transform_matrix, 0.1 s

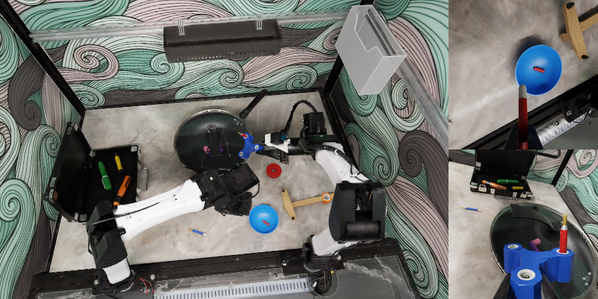R 334 -170 209, 23 92 -31, 95 -15 28, 24. L 153 -89 162, 7 -34 -94, -33 -89 30, 7. Camera -116 -31 968, 52 -2 -86, -9 -100 -3
right matrix: -0.215 0.948 0.234 0.334 0.362 -0.145 0.921 -0.170 0.907 0.283 -0.312 0.209; gripper: 0.024
left matrix: 0.943 -0.328 0.066 0.153 -0.287 -0.894 -0.343 -0.089 0.172 0.305 -0.937 0.162; gripper: 0.007

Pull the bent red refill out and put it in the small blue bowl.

right matrix: -0.188 0.956 0.224 0.333 0.354 -0.147 0.924 -0.170 0.916 0.253 -0.311 0.208; gripper: 0.000
left matrix: 0.834 -0.510 0.211 0.152 -0.426 -0.839 -0.339 -0.120 0.350 0.193 -0.917 0.130; gripper: 0.000
